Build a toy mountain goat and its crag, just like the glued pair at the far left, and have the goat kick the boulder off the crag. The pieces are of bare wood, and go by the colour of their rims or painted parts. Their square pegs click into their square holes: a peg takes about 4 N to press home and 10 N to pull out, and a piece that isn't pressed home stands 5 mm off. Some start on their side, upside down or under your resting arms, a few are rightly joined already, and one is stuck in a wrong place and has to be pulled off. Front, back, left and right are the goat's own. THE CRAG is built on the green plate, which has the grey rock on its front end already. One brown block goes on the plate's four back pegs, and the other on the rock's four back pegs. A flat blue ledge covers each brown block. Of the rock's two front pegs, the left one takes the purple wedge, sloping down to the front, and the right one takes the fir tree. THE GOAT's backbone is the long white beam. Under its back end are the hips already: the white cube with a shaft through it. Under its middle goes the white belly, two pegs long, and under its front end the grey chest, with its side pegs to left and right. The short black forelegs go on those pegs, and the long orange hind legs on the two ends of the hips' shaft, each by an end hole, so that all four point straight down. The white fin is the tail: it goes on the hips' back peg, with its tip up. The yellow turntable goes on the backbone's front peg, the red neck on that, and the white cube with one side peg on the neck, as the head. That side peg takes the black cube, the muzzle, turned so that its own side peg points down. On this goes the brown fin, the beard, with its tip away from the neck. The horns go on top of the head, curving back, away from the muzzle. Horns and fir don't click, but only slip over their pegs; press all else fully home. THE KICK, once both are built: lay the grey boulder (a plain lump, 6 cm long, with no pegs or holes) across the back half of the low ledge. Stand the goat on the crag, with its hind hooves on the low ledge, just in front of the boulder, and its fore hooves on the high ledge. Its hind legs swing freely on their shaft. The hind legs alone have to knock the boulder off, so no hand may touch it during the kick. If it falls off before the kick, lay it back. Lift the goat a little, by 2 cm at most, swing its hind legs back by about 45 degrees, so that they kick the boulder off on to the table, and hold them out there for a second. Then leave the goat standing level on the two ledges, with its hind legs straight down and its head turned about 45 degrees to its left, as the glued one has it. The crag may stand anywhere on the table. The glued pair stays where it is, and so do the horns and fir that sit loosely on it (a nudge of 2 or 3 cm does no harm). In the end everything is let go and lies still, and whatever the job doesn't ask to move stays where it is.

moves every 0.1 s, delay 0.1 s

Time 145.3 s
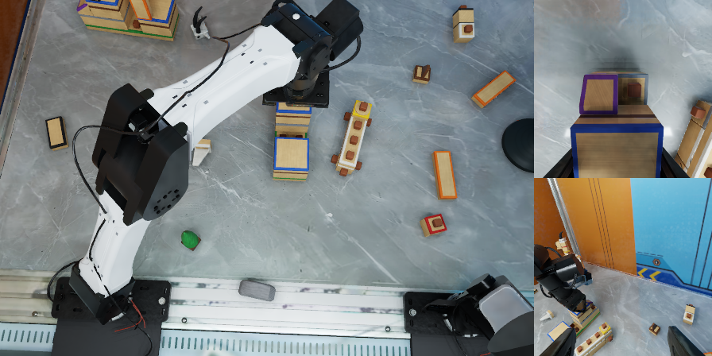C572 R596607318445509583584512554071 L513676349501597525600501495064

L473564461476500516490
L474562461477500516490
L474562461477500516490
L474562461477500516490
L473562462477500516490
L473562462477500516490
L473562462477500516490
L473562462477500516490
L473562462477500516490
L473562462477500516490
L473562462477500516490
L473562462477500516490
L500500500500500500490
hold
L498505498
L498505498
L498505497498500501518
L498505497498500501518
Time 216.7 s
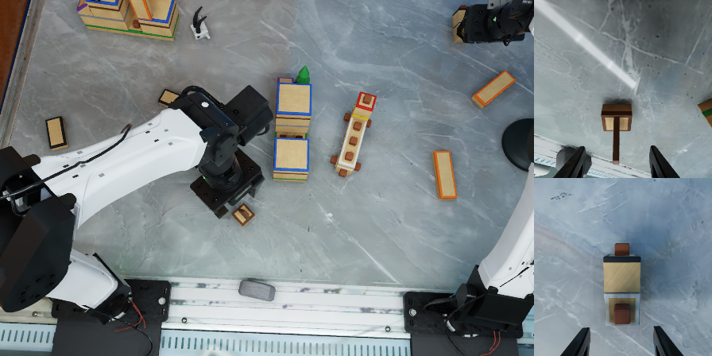C572 R606685394500586551600499501049 L489685301517597480574501568053

hold
R499508504 L501504499
R498516508 L502508498
R497521512 L503512498
R497525514 L505514500
R497522515 L507514503502499498500
R497515516 L507512504503499498500
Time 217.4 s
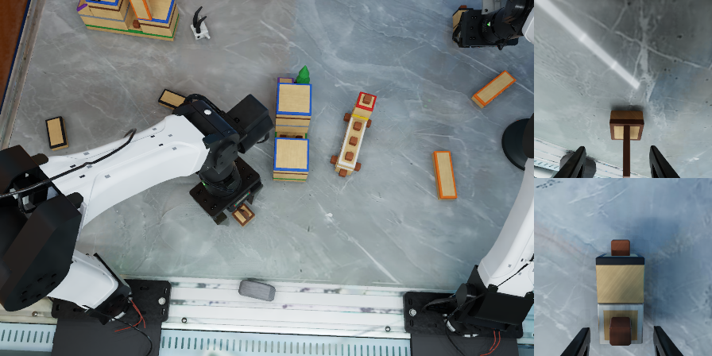C572 R607692396500587549600499502049 L488690298515596478574504567053

R497507514 L508507505503500497500
R498502512 L508507505503500498500
R498499509 L507508505502500498500
R498499508 L506508504
R497501507 L505508503
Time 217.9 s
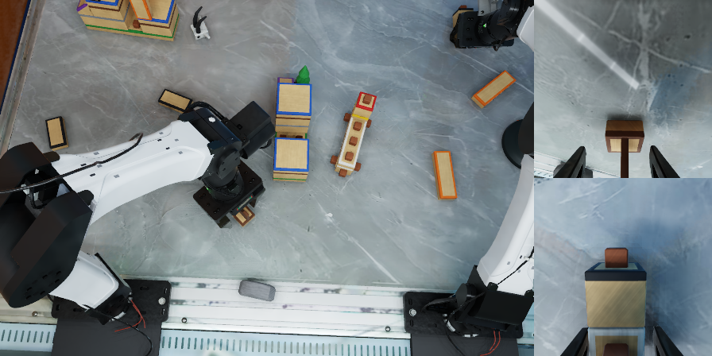C572 R607694398500587550600499502049 L489693298515597479574503567053

R497501506 L506508503
R498502504 L506506503
R498501502 L506507503
R498501502 L506507504
L506506504
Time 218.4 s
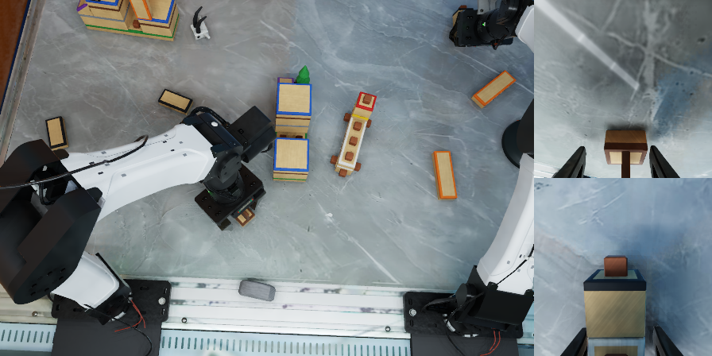C572 R607694399500586550600499501049 L489695298516597479574503567053

L505504504
L505502504
L505501504
L504501503
L504501503
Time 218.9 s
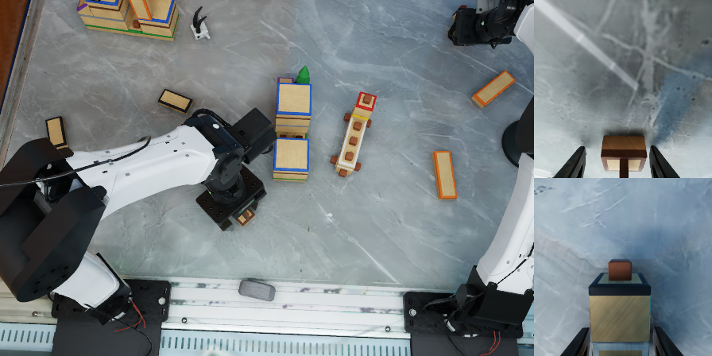C572 R606694400500586551600499501049 L490696298516597479574502567053

L503501503
L502501502
hold
hold
hold
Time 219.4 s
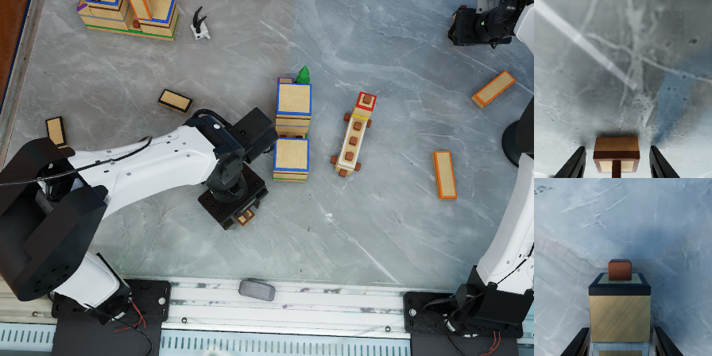C572 R606694400500586551600499501049 L490696299517597481574501568053

hold
R500500499499501500460 L500500500500500500460
R500500499500501500460 L500500499500500500460
R500500499500500500468 L500500499500500500466
R500500499500500500468 L500500500500500500469
